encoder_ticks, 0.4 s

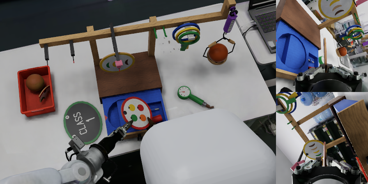R joints -62 53 -35 92 149 15 -64, 402 -78 133, 94 24 23, 8 51 -86, 15. L joints -12 -34 94 -121 -133 -27 5, 400 -15 166, 56 -74 -38, -9 -50 86, 5. Camera -31 79 1314, 42 -12 -90, -27 -96 0
1345,2655,1647,3093,3740,2214,1324,15,1915,1661,3119,674,532,1745,2107,5

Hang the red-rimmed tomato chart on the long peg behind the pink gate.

1302,2657,1673,3094,3711,2202,1318,32,1913,1661,3118,674,530,1747,2108,0
